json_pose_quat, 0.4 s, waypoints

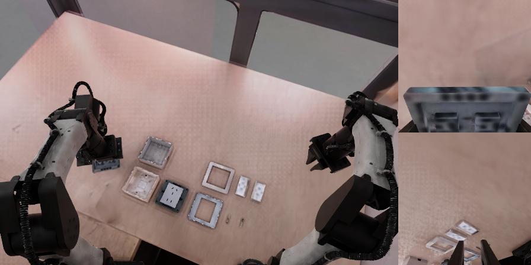R 293 -344 127, -9 19 -98, -92 -39 0, 18. L 318 272 71, 3 0 -100, 22 -97 0, 82. Camera 21 -5 839, 46 -1 -89, 2 -100 2
{"right": {"position": [0.293, -0.344, 0.127], "rotation": [0.057, -0.829, 0.548, 0.090], "gripper": 0.018}, "left": {"position": [0.318, 0.272, 0.071], "rotation": [0.000, 0.994, 0.112, 0.013], "gripper": 0.082}}

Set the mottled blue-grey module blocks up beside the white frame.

{"right": {"position": [0.293, -0.343, 0.127]}, "left": {"position": [0.318, 0.126, 0.074], "rotation": [-0.003, 0.999, -0.049, -0.008], "gripper": 0.069}}
